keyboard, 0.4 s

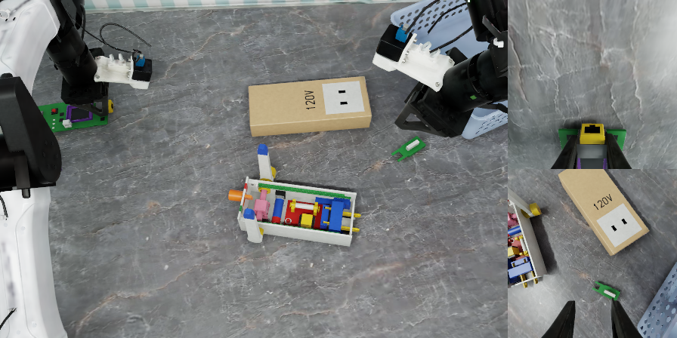R 167 573 387, -45 85 26, 52 2 86, 34. L -342 689 518, 0 100 -1, 13 -1 -99, 26. Camera 713, -8 88 47, 100 9 0

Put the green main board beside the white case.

R> d45 r1 w12 e8 L> d2 r20 s1 i2 x10
